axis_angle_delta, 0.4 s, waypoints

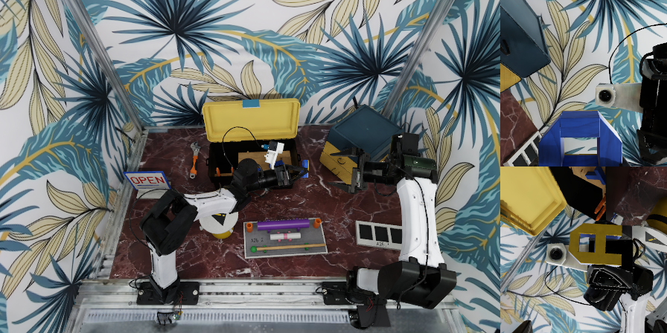R 279 -214 327, 38 82 -43, -82 9 -57, 78. L 314 -136 263, 19 -98 8, -51 -3 86, 44. Camera -146 11 974, 56 2 -83, 0 -100 -2

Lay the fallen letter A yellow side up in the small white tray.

right position: -0.4 -0.2 0.4; rotation: -0.65 -0.31 -0.69 2.0; gripper: 7.8
left position: -0.9 -1.5 2.5; rotation: -0.85 -0.45 -0.26 8.7; gripper: 3.7
